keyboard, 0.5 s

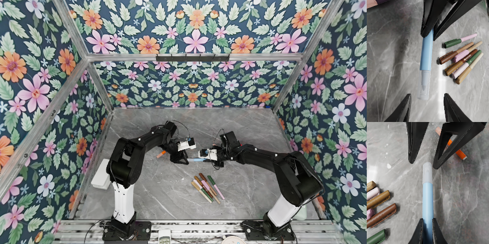R 110 830 427, -68 71 17, 0 -23 97, 14. L 8 830 426, 66 73 -19, 6 -30 -95, 41. Camera 903, -1 77 64, 100 1 0

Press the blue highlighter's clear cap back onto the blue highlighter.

R> d7 r2 x14 L> a7 r6 s1
